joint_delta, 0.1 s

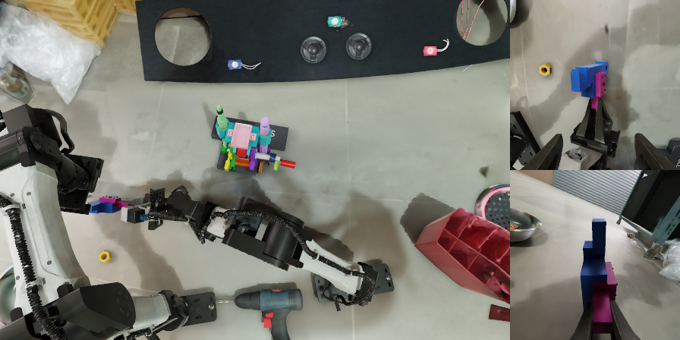R joints 59 143 77 63 -17 -23, 280 327 85, 25 97 -4, 90 -22 37, 16. L joints 19 96 97 -86 -7 -56, 290 351 215, 3 15 -99, 97 -26 0, 68. Camera 87 17 829, 30 -5 -95, -15 -99 0

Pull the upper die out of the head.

R493478501494486759484 L500500500500500500501
